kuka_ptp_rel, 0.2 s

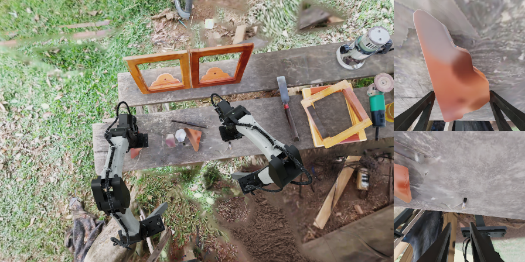R joints 13 95 68 -73 -6 21, 238 -239 98, -18 6 -98, -16 -99 -3, 32. L joints -17 128 95 -59 0 -1, 396 189 17, -2 1 -100, -27 -96 0, 92. Camera 154 -36 1093, 17 -7 -98, -38 -92 0

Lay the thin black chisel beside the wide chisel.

R: PTP_REL {A1 3.31, A2 5.84, A3 6.38, A4 4.46, A5 0.02, A6 -14.98}
R: GRIP(33.9)
L: PTP_REL {A1 -0.03, A2 -0.92, A3 1.35, A4 -2.03, A5 -0.01, A6 -0.02}
L: GRIP(92.4)
